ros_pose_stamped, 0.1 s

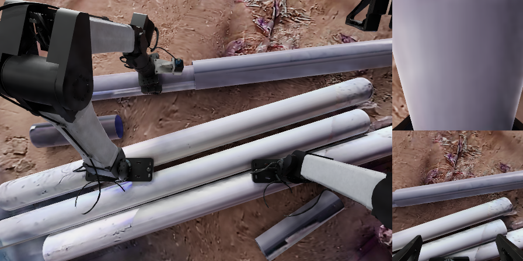R 275 -296 399, 45 1 -89, 0 -100 -1, 95. L 313 164 38, 0 -16 -99, -99 -13 3, 86. Camera 18 32 687, 18 -2 -98, 1 -100 2
right_pose: {position: {x: 0.2755, y: -0.2958, z: 0.3992}, orientation: {x: -0.972, y: 0.002, z: -0.234, w: 0.004}}
right_gripper: {position: 0.0946}
left_pose: {position: {x: 0.3133, y: 0.1645, z: 0.0384}, orientation: {x: 0.750, y: -0.657, z: 0.049, w: 0.060}}
left_gripper: {position: 0.0860}

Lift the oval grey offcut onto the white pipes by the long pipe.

right_pose: {position: {x: 0.2672, y: -0.3413, z: 0.3772}, orientation: {x: -0.977, y: 0.037, z: -0.210, w: -0.014}}
left_pose: {position: {x: 0.3194, y: 0.1544, z: 0.0374}, orientation: {x: 0.752, y: -0.654, z: 0.060, w: 0.058}}
left_gripper: {position: 0.0946}
